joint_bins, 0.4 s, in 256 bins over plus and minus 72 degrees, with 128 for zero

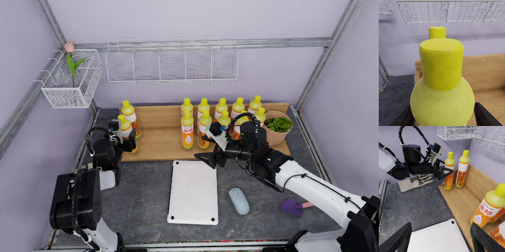R joints 35 79 59 -1 -33 -11, 297 12 280, 34 89 -30, 93 -36 -1, 75. L joints 8 96 36 54 15 3, 457 320 176, 98 -13 -12, -13 -99 0, 73. Camera -118 55 898, 64 -1 -77, -1 -100 0

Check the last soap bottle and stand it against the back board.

128 128 128 128 128 128 207 128 128 128 128 128 127 84
